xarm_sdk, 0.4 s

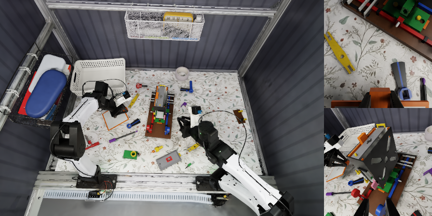R 258 -114 229, 76 54 -36, 44 -84 -33, 23. L 371 190 101, 23 -56 -80, -89 -46 7, 24. Camera -100 -15 981, 48 -1 -88, 2 -100 2
right.set_servo_cartesian([258.0, -114.5, 228.6, -137.0, -60.9, -11.7])
right.set_gripper_position(209)
left.set_servo_cartesian([371.2, 190.3, 101.1, 175.0, -36.8, -59.7])
left.set_gripper_position(218)

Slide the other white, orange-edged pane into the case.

right.set_servo_cartesian([263.9, -57.2, 256.2, -127.2, -50.0, -27.6])
right.set_gripper_position(196)
left.set_servo_cartesian([372.3, 143.5, 173.5, 172.0, -53.6, -63.2])
left.set_gripper_position(0)
